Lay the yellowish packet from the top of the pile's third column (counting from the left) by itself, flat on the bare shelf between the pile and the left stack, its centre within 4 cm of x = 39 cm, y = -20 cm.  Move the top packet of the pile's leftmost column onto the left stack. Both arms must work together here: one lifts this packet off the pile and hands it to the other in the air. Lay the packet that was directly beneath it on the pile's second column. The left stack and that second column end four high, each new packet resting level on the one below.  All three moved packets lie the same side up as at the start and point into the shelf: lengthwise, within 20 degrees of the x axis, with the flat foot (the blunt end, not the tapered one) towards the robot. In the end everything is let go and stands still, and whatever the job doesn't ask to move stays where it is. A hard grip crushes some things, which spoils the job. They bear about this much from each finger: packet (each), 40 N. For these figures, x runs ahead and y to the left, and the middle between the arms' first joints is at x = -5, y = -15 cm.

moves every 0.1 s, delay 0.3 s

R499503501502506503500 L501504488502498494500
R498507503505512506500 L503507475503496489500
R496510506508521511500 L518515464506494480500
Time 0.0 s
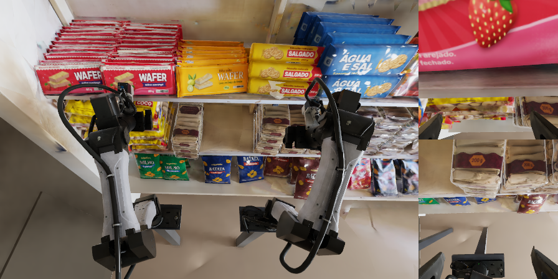C557 R574640340501589546600501496092 L437638367503555584600500497092

R493510504511527515500 L535519460509494474500
R491512504513532519500 L552527467508494470500
R492515505513535523500 L561529476507493469500
R492516505513537526500 L557532481505488468500
R493516505513538528500 L542536483502478468500
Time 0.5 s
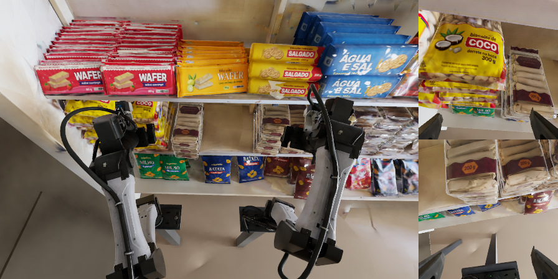C557 R573646342503583556596514475092 L447645353510548587598481499092

R494516505513537529500 L526529489503470469500
R495517505513537530500 L522523493505467469500
R496516505514536531500 L515514498507468472500
R498515505515536531500 L510507502507472475500
R499515505515535532500 L501498505508479480500
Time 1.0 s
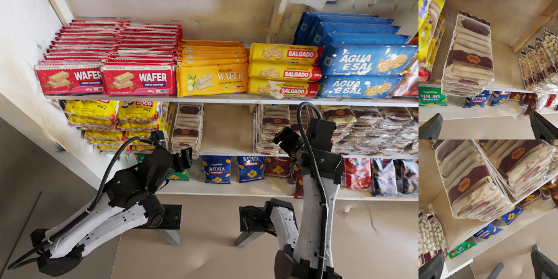C557 R569652345505571570573545449092 L476661341532546583589455491092

R500515505516535533500 L495494505506485486500
R502514504515532532500 L493494504505490491500
R504512503514530530500 L495495503504494495500
R505508503512526525500 L497497502503496497500
R505505503511522521500 L498498501502497498500
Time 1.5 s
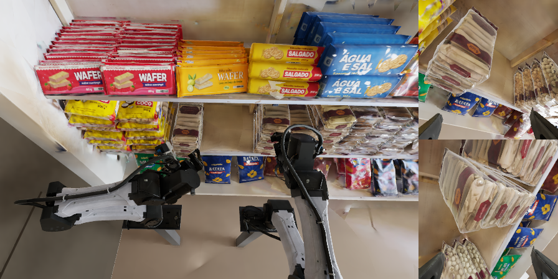C557 R564661349509556582525579444092 L481665340520538590577437509092

R507501502508516514500 L498499501
R508498500505511508500
R506495500504507504500
R504495500503504502500
R503495500503503501500
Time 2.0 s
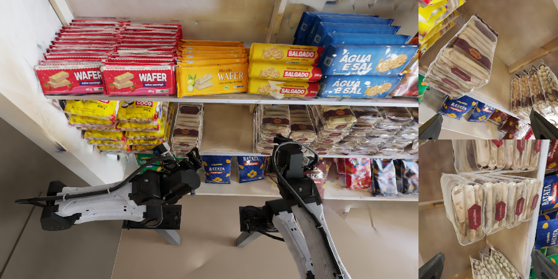C557 R564665350515550586493587451092 L480664341518535592575434510092

R502495500503502500500
R501496500
hold
hold
hold
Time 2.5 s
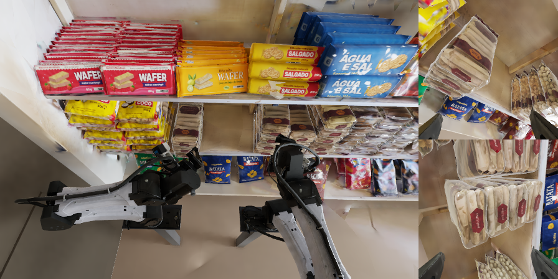C557 R565664350517548586490588453092 L480664341518535592575434510092

hold
hold
R503502509501500500500
R507503518503501499500
R511508528503501498500
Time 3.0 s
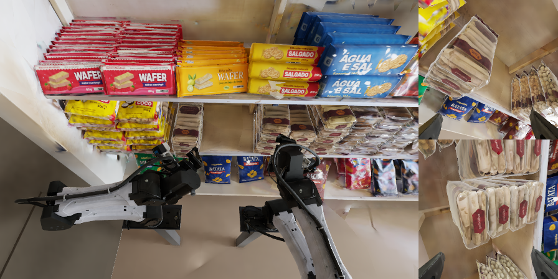C557 R565664350518547586490588454092 L480664341518535592575434510092

R511514533501500497500
R511517536501499497500
R511517536501499497500
R507514526490497499500
R502511515479496501500
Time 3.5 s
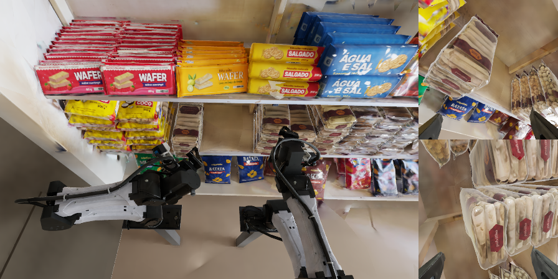C557 R571663362523535591488594467092 L480664341518535592575434510092

R499493512478496503500
R498476516482497505500
R499490513488498504500
R499504510494498504500
R499520503496499503500
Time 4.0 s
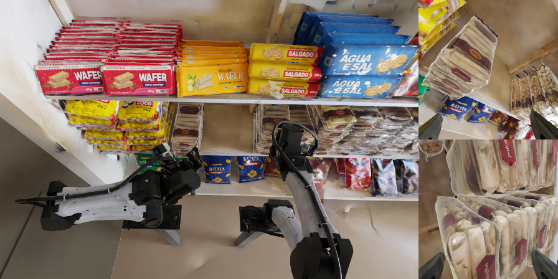C557 R573670367522557579486582445092 L480664341518535592575434510092

R500528500496499503500
R500532497494499503500 L504499502501500497500
R499535493490499503500 L508497504502500494500
R499534491492499502500 L512497507502501491500
R500534489495499501500 L514497509502501490500
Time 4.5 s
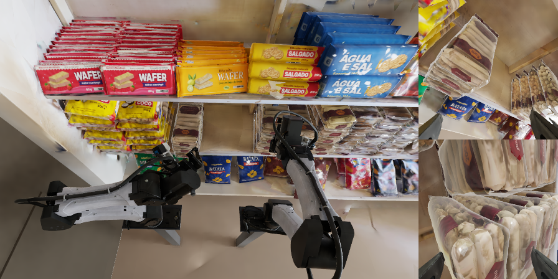C557 R573670371520560578485580442092 L481664341519534592573433510092

R499535486500499500500 L516499510502501490500
R499536484503499499500 L517500509502502490500
R499536483505499498500 L518502510502503490500
R501536482506500496500 L519502510501503489500
R501534483506500495500 L520502510500504489500
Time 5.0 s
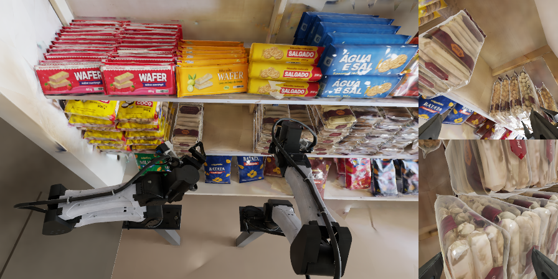C557 R573671371521548585486587454092 L488661344526525593556417507092

R501532483506500494500 L521502510500504489500
R501529485507500494500 L521502510500505488495
R500526486508500494500 L522502509499505487495
R500519486505500494500 L522502509499506485500
R500513487501500494500 L523501509498506484500
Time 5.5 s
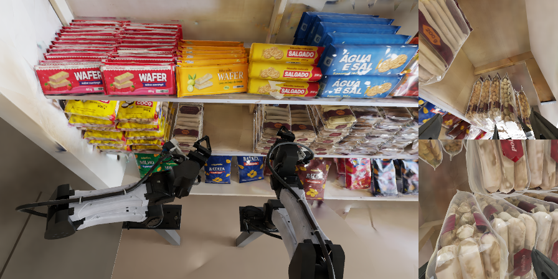C557 R573673367523525594490597477092 L495659349531516594538408503091

R501506494499500495494 L522502509498507484500
R502500502499500496494 L522502509498507483500
R501495503499500496488 L519502507497506486500
R501492503499500497488 L516504505497506490500
R501490502499500497488 L512502504497505492500
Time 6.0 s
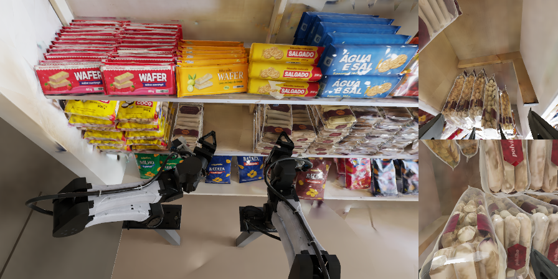C557 R573673363524510596494599491088 L503658353538508592517401501088

R501492502499499497488 L509501502498504494500
R501491502499499497488 L506501501498503496500
R500490502500499497488 L504501501499502498500
R499489502500499497488 L503501501
R499489502501499497488 L503501501
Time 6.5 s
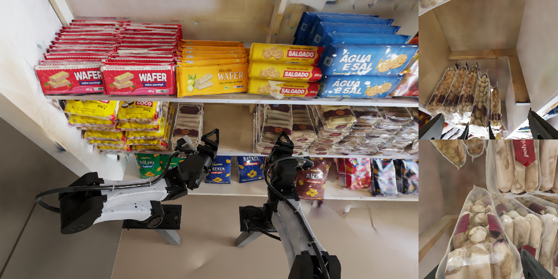C557 R573670363525508597495600493064 L507658355543505590505400503088

R500491502500499497488 L502501501
R501490502500499497488 L502500501
R500488502500499498488
R499489503500499499494
R499489503500499499494
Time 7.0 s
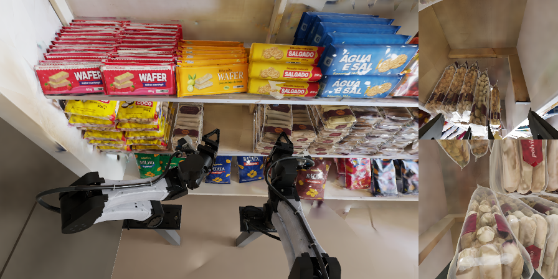C557 R573669363525507597497600494052 L508659355544505590505400504088

R499489503501499499494
R500489503501499499504
R500489503
R500489503
R499490503
R499491502
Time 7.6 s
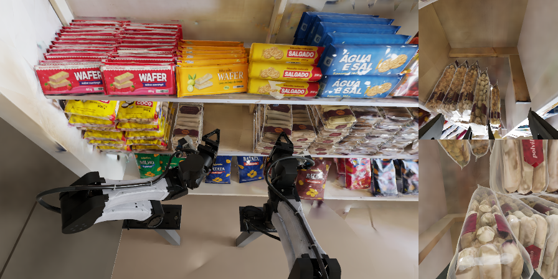C557 R573669363525507597497600493052 L508659355544506589505400504088

R500493501
R500494501
R500495501
R500495500
R500495500
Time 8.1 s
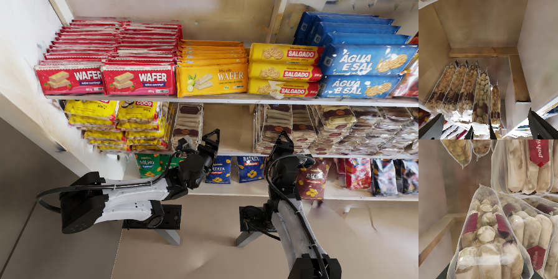C557 R573667364524508597498600493051 L508659355544506589505400504088

R500496500
R500496500
R501496500
R501496500
R500497500
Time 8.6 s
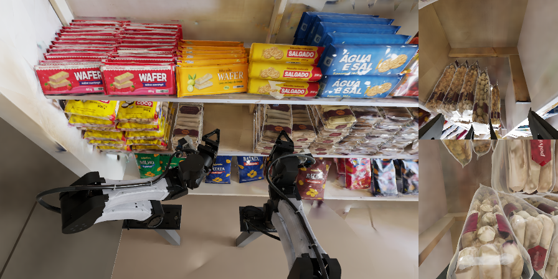C557 R573667364524507597498600493051 L508659355544506589505400504088

R500497500
hold
R500498500
hold
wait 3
R500490500501500500500
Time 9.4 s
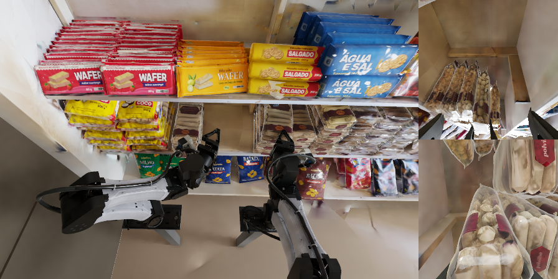C557 R573666364524507597498600494051 L508658355544505589505400504088

R500480500503500499500
R487475500503500499500
R474476499503500499500
R479487499
R481498500499502499500
R478505502497502499500
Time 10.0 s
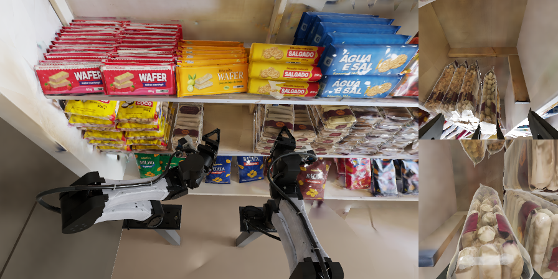C557 R570659364522502598499600498051 L508658355544505589505400504088

R467506503497498499500
R466504504498498499500
R466504504498498499500
R466505504497498499500
R465506504497497499500 L504500504
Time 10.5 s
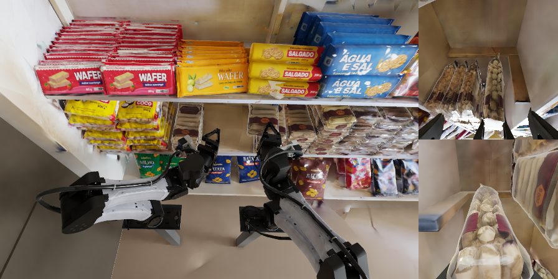C557 R555656366513500599499600500051 L508658355544505589505400504088

R464505504498496499500 L509499509
R470505503498496499500 L510500510
R474507503498497499500 L514500515
R479506502499498499500 L516500519
R484504501 L515501516
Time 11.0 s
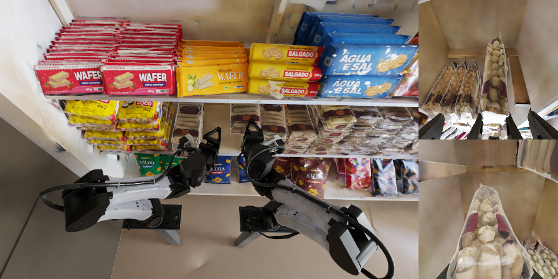C557 R536656369502502600501600498051 L510658357543505590504400504088

R493506500 L513501513
R498506499 L510501512
R500505499 L510500512
R499505499 L508501508
R499505499 L507501506
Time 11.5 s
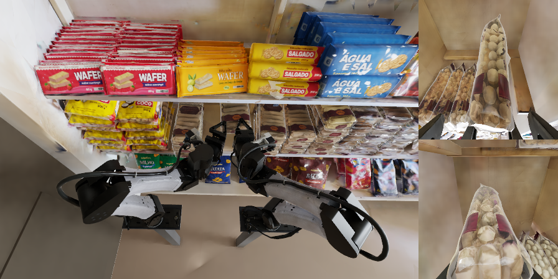C557 R531656370499502600500600499051 L515658364542505590504400504088

R499505499 L506501506
R499505499 L506502507
R500504500 L506502507
R500503500 L506501505
R500502500 L505501502500502500494
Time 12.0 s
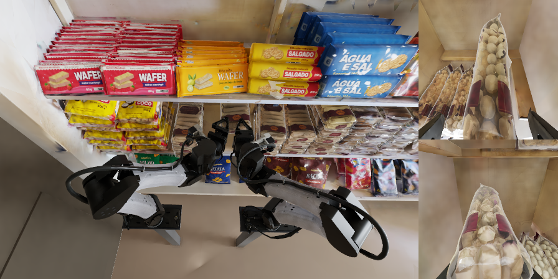C557 R531657370500502600501600498051 L517658368543505590504400504088

R500502500 L503501501500502500494
L502501500500501500488
L502502499500501500488
L502501499500501500488
L502502499499501501488
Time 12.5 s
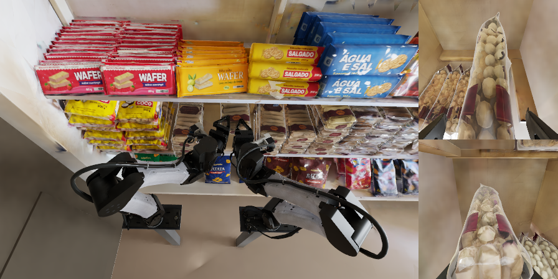C557 R531657370501502600501600498051 L518658370543505590504400504078

L502502499499501501488
L502502498499501501488
L501502498500501501488
L501501499500501500488
L500501499500500500488
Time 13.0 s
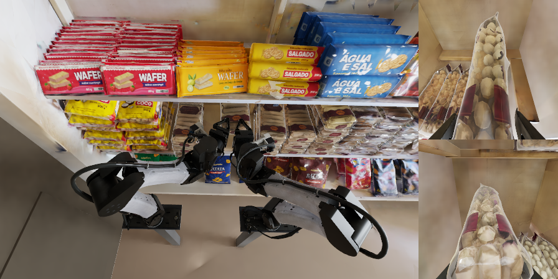C557 R531657370501502600501600498051 L518658370544505590504400504054

L501501499500500500488
L500501499500500500494
R500501500500499500540 L500501500500500500494
R500501500500499500540 L500501500500500500494
R500501500500499500522 L499500499500500500504
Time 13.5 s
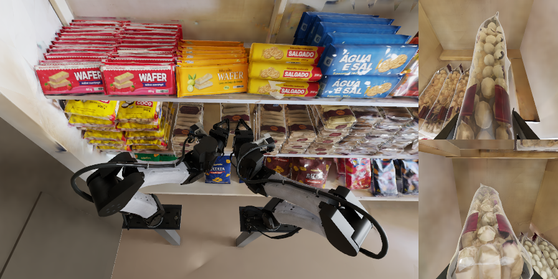C557 R531657370501502600501600498051 L518658370544505590504400504052

L498497499
L498497499
L498497499
L498497499
R501501498 L498497499
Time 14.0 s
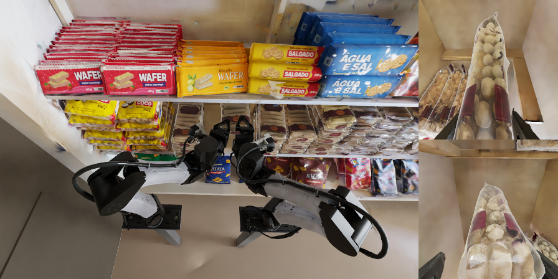C557 R531657370501502600501600498091 L518659370544507590505400505051

R501502496 L499497499
R504502487 L499497499
R507505478 L499497499
R512507468497501499500 L493498498
R520513463496503497500 L487499496
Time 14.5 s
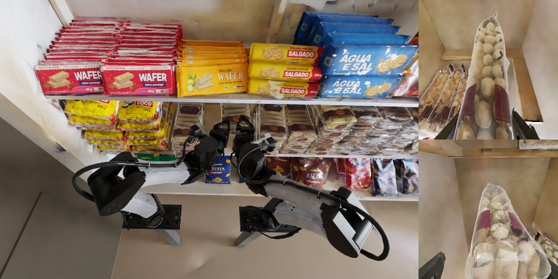C557 R530656369500501600500600499091 L518659370544507590505400505051

R520512473497505499500 L488500497
R531511484496506499500 L483500496
R539515491493507497500 L476502496500501501500
R542509493494505500500 L472502494
R540504496494503502500 L472500494
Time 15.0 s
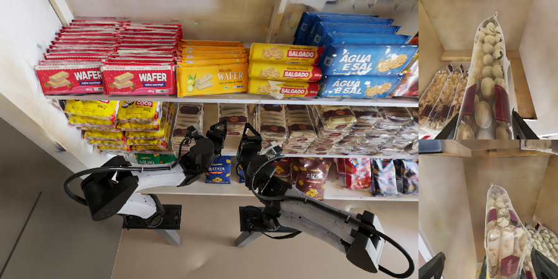C557 R534653357496501600500600499091 L515658368544505590503400504051

R537500498494501503500 L473500493501503500500
R534494498495498505500 L473501493501503501500
R531493498495496505500 L474501492501503501500
R527495498495493504500 L475501491501504501500
R522496498494490502500 L475501491501504502500
